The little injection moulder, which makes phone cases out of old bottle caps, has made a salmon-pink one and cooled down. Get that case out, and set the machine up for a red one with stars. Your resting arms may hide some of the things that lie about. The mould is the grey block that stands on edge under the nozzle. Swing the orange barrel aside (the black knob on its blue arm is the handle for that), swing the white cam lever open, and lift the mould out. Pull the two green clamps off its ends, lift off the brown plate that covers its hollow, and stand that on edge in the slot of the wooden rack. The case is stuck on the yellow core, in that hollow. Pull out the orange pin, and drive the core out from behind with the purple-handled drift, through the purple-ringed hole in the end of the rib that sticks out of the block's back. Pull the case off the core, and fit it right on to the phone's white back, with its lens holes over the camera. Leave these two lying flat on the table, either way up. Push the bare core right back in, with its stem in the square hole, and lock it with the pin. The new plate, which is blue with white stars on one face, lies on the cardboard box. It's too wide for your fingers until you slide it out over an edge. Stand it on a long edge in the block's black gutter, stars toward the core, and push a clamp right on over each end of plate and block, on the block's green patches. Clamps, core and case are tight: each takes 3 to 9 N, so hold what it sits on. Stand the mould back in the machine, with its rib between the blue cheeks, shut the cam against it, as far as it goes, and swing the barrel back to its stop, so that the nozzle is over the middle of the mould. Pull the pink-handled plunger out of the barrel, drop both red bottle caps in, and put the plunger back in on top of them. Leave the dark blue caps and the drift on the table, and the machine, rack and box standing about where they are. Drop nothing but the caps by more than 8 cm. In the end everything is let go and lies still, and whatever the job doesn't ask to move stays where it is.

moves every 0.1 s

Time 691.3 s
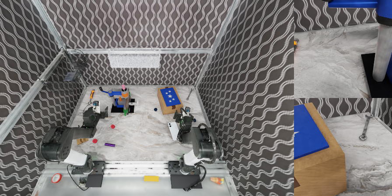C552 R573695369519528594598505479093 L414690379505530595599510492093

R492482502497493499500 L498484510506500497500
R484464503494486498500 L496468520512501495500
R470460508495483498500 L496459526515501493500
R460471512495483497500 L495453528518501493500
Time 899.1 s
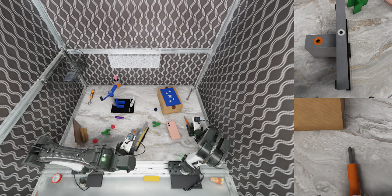C552 R583709349476546585597509523039 L480680301537570561586499449043

R504479511511494494500
R503480510510495495500
R503481510510495495500
R503484508509496496500
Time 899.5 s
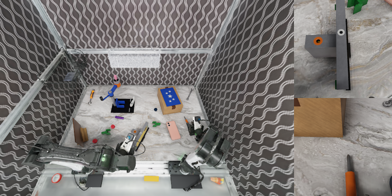C552 R584705351475542587596505526039 L480680301537570561586499449043

R502489505506497497500
R500494503503498498500
R500498501
hold
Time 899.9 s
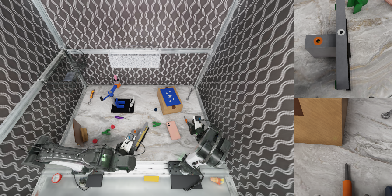C552 R584703352473539588596501529039 L480680301537570561586499449043

hold
hold
R500506503499502501500
R501511506498503501500
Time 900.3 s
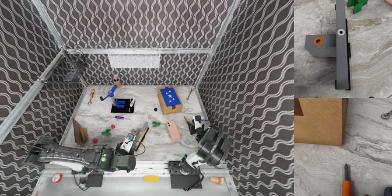C552 R584703352473539588596501529039 L480680301537570561586499449043

R501515508498503501500
R502515508498503501500
R504513508499504500500
R505512509499504500500
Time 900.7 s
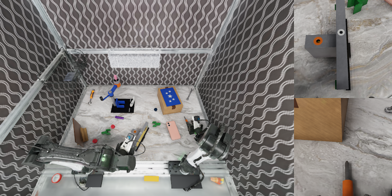C552 R584708354472539588596503529039 L480680301537570561586499449043

R504512509499504499500
R504512509499503499500
R505511509500503499500
R505511508500503499500
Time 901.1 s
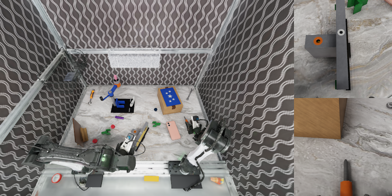C552 R584712356472540588596503529039 L480680301537570561586499449043

R504508506500504499500
R503506504501503499500
R503506503501502498500
R502509501
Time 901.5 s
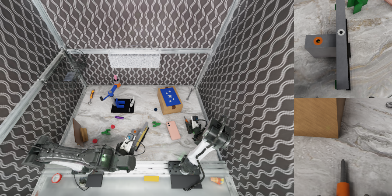C552 R584714358473539588596501529039 L480680301537570561586499449043

R501511501
R501510501
R501508501
R501504501
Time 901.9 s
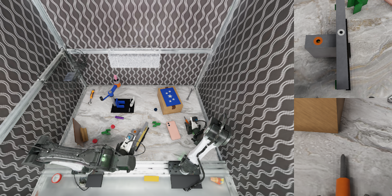C552 R584716358473539588596501529039 L480680301537570561586499449043

R501502501
R501503500
R500503500
R500504500
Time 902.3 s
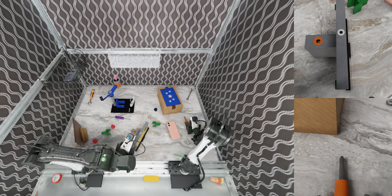C552 R584716358474538589596500529039 L480680301537570561586499449043

R500504499
R501504499
R501503498
R500502498
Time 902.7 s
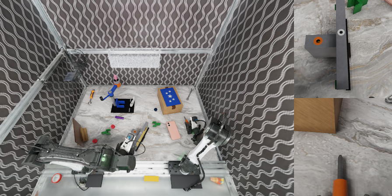C552 R585717358475539589596500527039 L480680301537570561586499449043

R499501499
R499501499
R499501499
R498501499
R498500499
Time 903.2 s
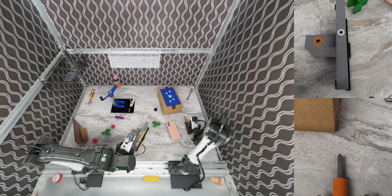C552 R585717358475539589596501527039 L480680301537570561586499449043

R499500499
hold
hold
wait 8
R500500500500499501469
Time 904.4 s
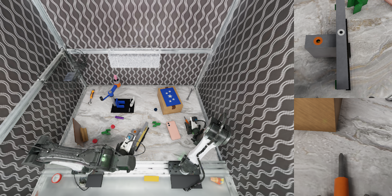C552 R584717358475539588596501527032 L480680301537570561586499449043

R500500500500499501469
R499500500500499501484
hold
hold
hold
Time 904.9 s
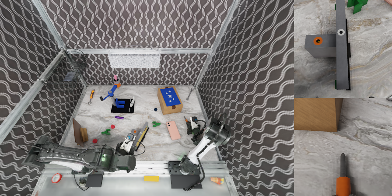C552 R584717358474539588596501527013 L480680301537570561586499449043

R499499501500499500505
hold
R498484499498501501500
R497468498497503501500
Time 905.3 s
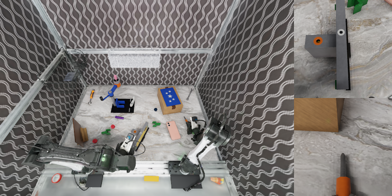C552 R584717358473540588596503528013 L480680301537570561586499449043

R486463495492505501500
R473472492486507502500
R474497488482508506500
R474510483477511508500
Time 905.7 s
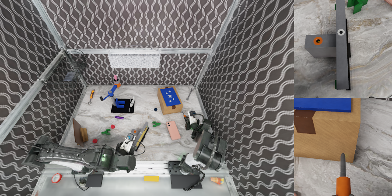C552 R576700359473540588595499530013 L480680301537570561586499449043

R474513481473514508500
R477506483477513505500
R476498485479514503500
R480496487478516503500
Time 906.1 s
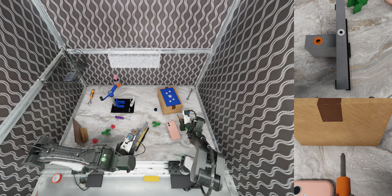C552 R564700354475558578597511523013 L480680301537570561586499449043

R483495489480516502500
R482492489481516501500
R481492488480517501500
R481491489482516500500
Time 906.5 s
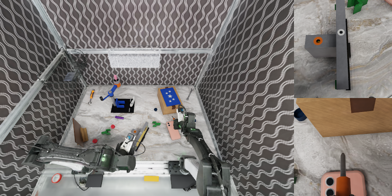C552 R552697352477571566597517516013 L480680301537570561586499449043

R480488489483517500500
R480487489483518499500
R480487490484517499500
R479488490484517499500
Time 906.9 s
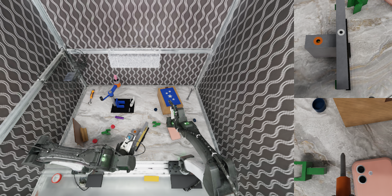C552 R541693349479580557598521508013 L480680301537570561586499449043

R479490489484517498500
R477489489484516498500
R475487490484516499500
R475486490484516499500
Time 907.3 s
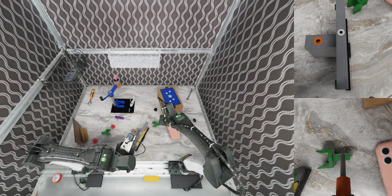C552 R528689346481589542597523495013 L480680301537570561586499449043

R474487489485515499500
R473487488485514498500
R473487487484514497500
R474487488485513497500
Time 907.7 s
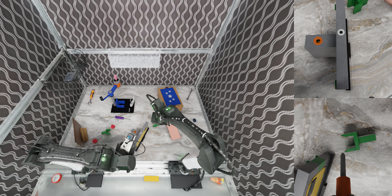C552 R516684343483594528596523484013 L480680301537570561586499449043

R473487487484513498500
R472487485483513498500
R471488485483512498500
R470488484483511498500
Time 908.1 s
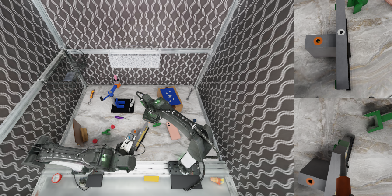C552 R503679341483597515594521473013 L480680301537570561586499449043

R470489482482511498500
R471489483483510498500
R470491482480511498500
R469494481477511498500
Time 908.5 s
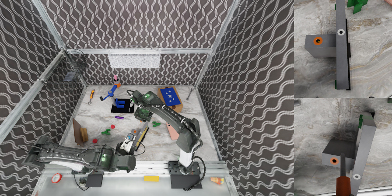C552 R490674338480598501591519462013 L480680301537570561586499449043

R481498484482509497500
R487507484481509497500
R490512485479509497500
R490517490479509499500
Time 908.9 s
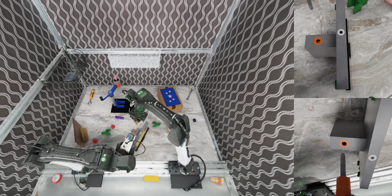C552 R483676335478596485588513453013 L480680301537570561586499449043

R491521493480509499500
R496521493483508499500
R500513495488506498500
R503512496492504497500
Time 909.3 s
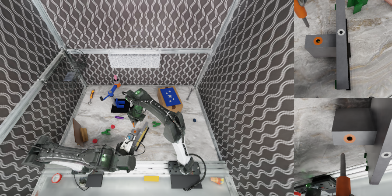C552 R479680334474593473584508447013 L480680301537570561586499449043

R504513496494503497500
R506516497495502496500
R506518498496502496500
R506517499497502496500
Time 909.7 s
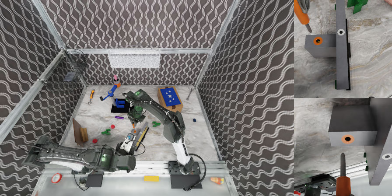C552 R479683333474592470584506446013 L480680301537570561586499449043

R505517499497502496500
R505514500497502496500
R505511500497502496500
R506509500497502496500
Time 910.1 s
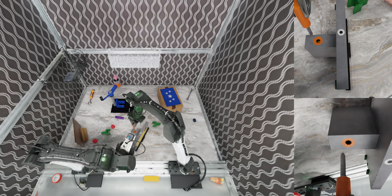C552 R479685333474592470584506446013 L480680301537570561586499449043

R506509499497502496500
R506509499498502496500
R507509499498502495500
R506508499498501496500
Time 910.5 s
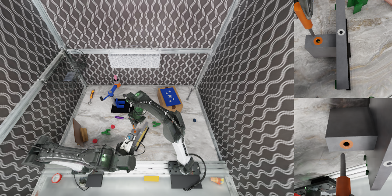C552 R480686333474591469583505445013 L480680301537570561586499449043

R505506500499501497500
R504504500
R503502500
R502500500
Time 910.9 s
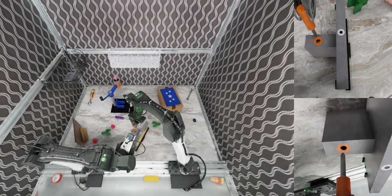C552 R480687333475591468583503444013 L480680301537570561586499449043

hold
hold
hold
hold
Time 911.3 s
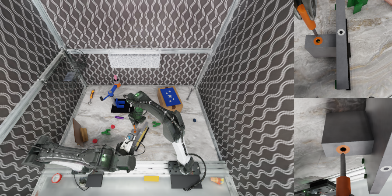C552 R481687333476592468583502444013 L480680301537570561586499449043

hold
R499503497499500500500
R499506496498500500500
R498507495
R497505497
R495502499
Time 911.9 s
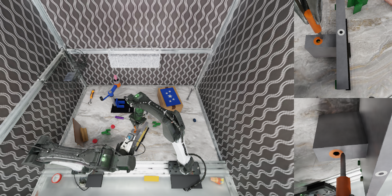C552 R482689332478592466583499444013 L480680301537570561586499449043

R495500501
R495498501
R495498501
R495498500
R494500499
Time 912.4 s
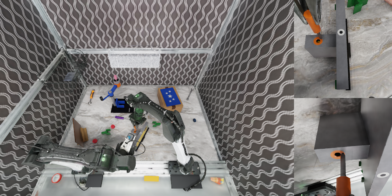C552 R482690332478592467583500444013 L480680301537570561586499449043

R493501497
R494502496
R495502495
R496504496
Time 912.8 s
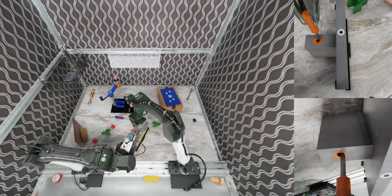C552 R481690332477591467582500443013 L480680301537570561586499449043

R497506497
R498506497
R498506497
R498506497
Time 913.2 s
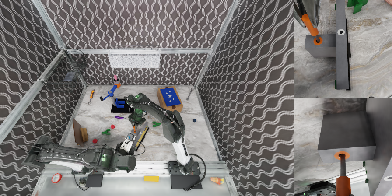C552 R480691332475591467582502443013 L480680301537570561586499449043

R500502498
R500501498
R501501498
R501500498
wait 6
R499503497500499500500
R496506496500498501500
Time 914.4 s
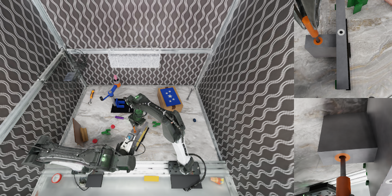C552 R480692332476591467582501443013 L480680301537570561586499449043

R497511497
R498513499
R498516500
R499517500499499501500
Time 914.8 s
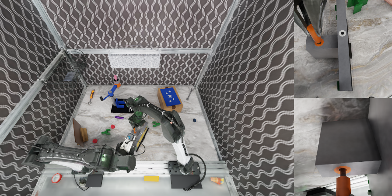C552 R480696331477591467583501444013 L480680301537570561586499449043

R498512500
R498507500
R498504501
R498504500
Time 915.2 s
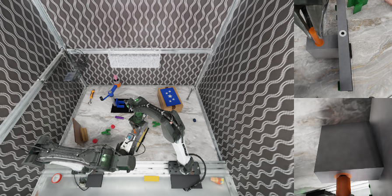C552 R480698331477591467583501444013 L480680301537570561586499449043

R498504500499500501521
R498504501499500501521
R498504501499500501514
R497502502
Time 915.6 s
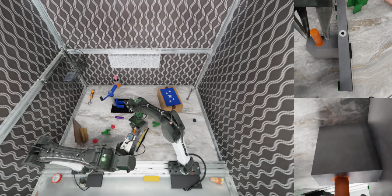C552 R480699330477591466583500445034 L480680301537570561586499449043

R497501502
R497500502
R502485506502500501500
R507471509502500499500
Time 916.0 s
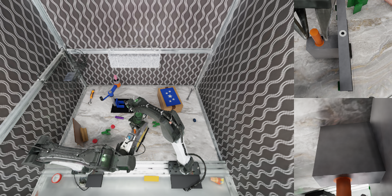C552 R480698330477591466584501445034 L480680301537570561586499449043

R510458512503500498500
R518464516505498498500 L507503513497500501500
R529478518506495496500 L513506526494500502500
R533490517506494495500 L517508531493500503500
